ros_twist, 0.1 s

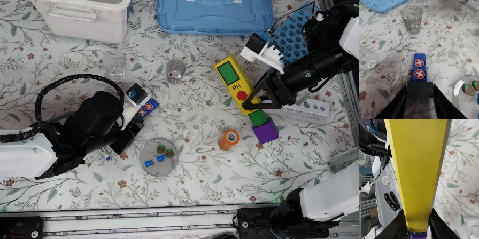R 248 -222 126, -18 68 -71, 67 -45 -60, 35. L 244 27 19, 48 -52 -71, -73 -69 1, 44. Camera -1 3 694, 34 -12 -93, -4 -99 11

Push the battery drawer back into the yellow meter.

right_twist: {linear: {x: 0.000, y: 0.000, z: 0.000}, angular: {x: 0.00, y: 0.00, z: 0.00}}
right_gripper: {position: 0.000}
left_twist: {linear: {x: 0.000, y: 0.000, z: 0.000}, angular: {x: 0.00, y: 0.00, z: 0.00}}
left_gripper: {position: 0.000}
